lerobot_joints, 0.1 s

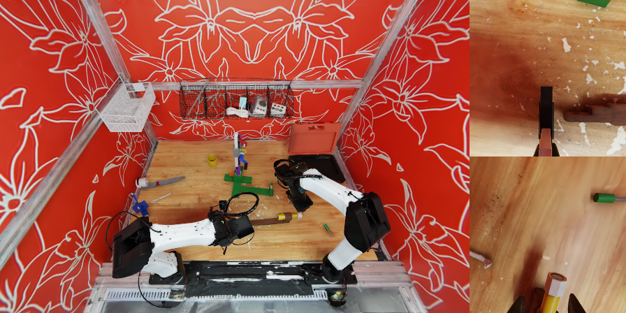R joints 30 95 72 -78 16 98, 239 -222 100, -3 -33 -95, -92 -36 15, 34. L joints -68 79 45 -47 -28 -72, 162 107 66, 49 5 -87, 11 -99 1, 6. Camera -138 59 881, 65 1 -76, 0 -100 -1
{"right_j1.pos": 29.9, "right_j2.pos": 95.4, "right_j3.pos": 71.8, "right_j4.pos": -77.6, "right_j5.pos": 15.9, "right_j6.pos": 98.0, "right_grip.pos": 35, "left_j1.pos": -67.8, "left_j2.pos": 78.7, "left_j3.pos": 45.1, "left_j4.pos": -46.7, "left_j5.pos": -28.5, "left_j6.pos": -72.0, "left_grip.pos": 6}

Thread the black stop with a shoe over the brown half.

{"right_j1.pos": 28.3, "right_j2.pos": 95.5, "right_j3.pos": 72.3, "right_j4.pos": -77.8, "right_j5.pos": 13.5, "right_j6.pos": 89.2, "right_grip.pos": 50, "left_j1.pos": -67.8, "left_j2.pos": 78.7, "left_j3.pos": 45.1, "left_j4.pos": -46.8, "left_j5.pos": -28.5, "left_j6.pos": -72.0, "left_grip.pos": 0}
